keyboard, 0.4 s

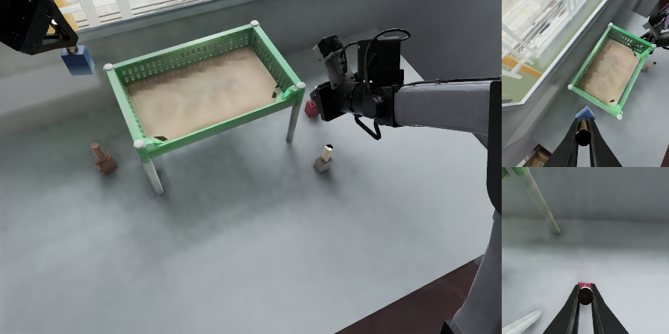R 160 565 513, -38 66 65, 87 1 50, 16. L -238 322 387, 32 81 49, 84 -1 -54, 14. Camera 629, 3 86 51, 100 -3 0

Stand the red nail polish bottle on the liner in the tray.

R> a1 r46 x16 L> x14
